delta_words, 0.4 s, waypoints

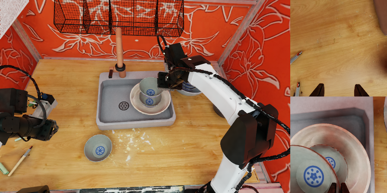R 118 557 435, -19 91 37, 98 18 6, 7. L -315 572 229, 8 93 37, 98 0 -21, 39. Camera 717, 5 83 56, 100 -7 0

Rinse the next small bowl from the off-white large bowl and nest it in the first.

R left 62 up 32 near 2 tipaway 2 ccw 8 tipleft 4 close 7 L right 0 tipaway 0 close 1
